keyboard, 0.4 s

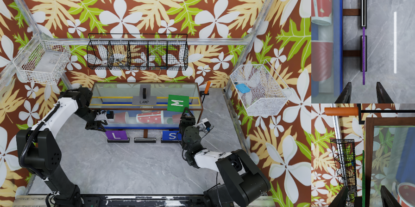R 152 684 501, 5 0 100, 0 100 0, 50. L -265 736 447, 44 90 -1, -1 0 -100, 34. Camera 895, 0 77 63, 100 0 0

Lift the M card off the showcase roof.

R> x1 L> x1
